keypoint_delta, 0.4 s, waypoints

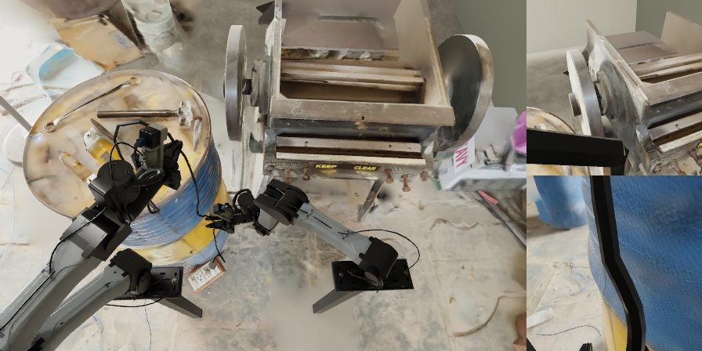R -184 1096 399, -97 23 -10, -10 1 99, 26. L -183 584 393, 40 16 90, 92 1 -40, 6. Camera 880, 1 88 48, 100 -2 0

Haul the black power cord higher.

R499502501498503531504502480 L502502500493504503503504498
